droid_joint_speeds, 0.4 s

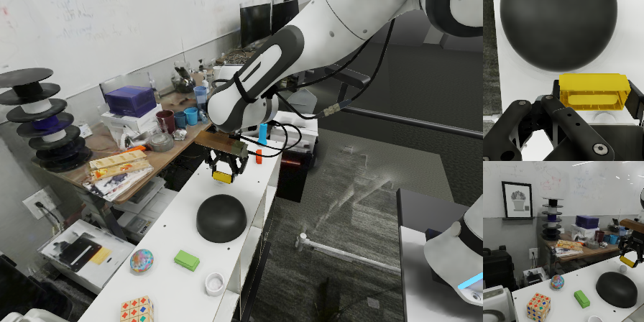R joints 7 35 -10 -107 27 142 62, 645 5 114, 6 20 -98, 99 8 7, 64. Camera 356 477 633, 33 -70 -63, -90 -43 0

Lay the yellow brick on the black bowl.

[-0.40, 0.08, 0.27, 0.12, 0.54, -0.40, -0.42, 0.45]
